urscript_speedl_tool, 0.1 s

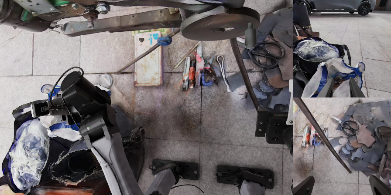R 172 546 -24, -2 87 49, 100 2 1, 92. L -444 488 -28, -98 17 -14, -15 -4 99, 27. Camera 855, -30 96 1, 96 30 0

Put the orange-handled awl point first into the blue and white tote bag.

speedl(in_tool([0.000, 0.000, 0.000, 0.00, 0.00, 0.00]), a=5) # right
rq_move(0) # right
speedl(in_tool([-0.152, 0.060, -0.153, -0.73, -0.30, 0.67]), a=5) # left
rq_move(181) # left
